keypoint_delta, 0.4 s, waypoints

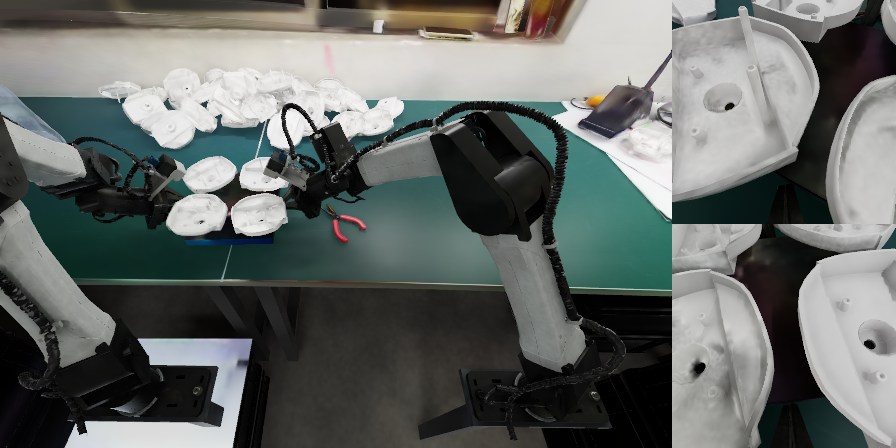R -119 516 463, -81 59 7, 10 2 99, 0. L -328 517 459, 72 57 40, 49 0 -87, 0. Camera 563, 0 79 62, 100 0 0

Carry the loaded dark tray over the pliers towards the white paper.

R550445492489482499487480499 L562462512510494489513493491
